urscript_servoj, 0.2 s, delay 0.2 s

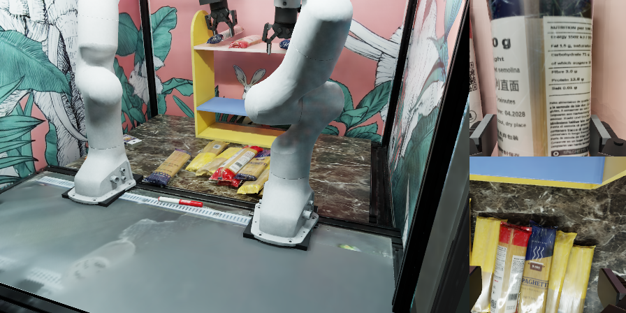R joints 30 -34 -10 -136 -5 108 -25, 383 -183 408, 9 6 -99, 4 -100 -5, 85. L joints -39 9 28 -88 -14 100 129, 595 117 440, 3 -18 -98, 6 98 -18, 63. Camera -897 -459 598, 86 30 -41, 33 -94 0
servoj([0.5189, -0.5922, -0.1768, -2.3704, -0.0842, 1.8904, -0.4338]) # right
rq_move(0) # right
servoj([-0.6774, 0.1566, 0.4835, -1.5353, -0.2459, 1.7376, 2.2434]) # left
rq_move(67) # left

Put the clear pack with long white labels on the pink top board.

servoj([-0.6736, 0.1732, 0.4841, -1.5257, -0.2526, 1.7504, 2.2505]) # left
rq_move(1) # left
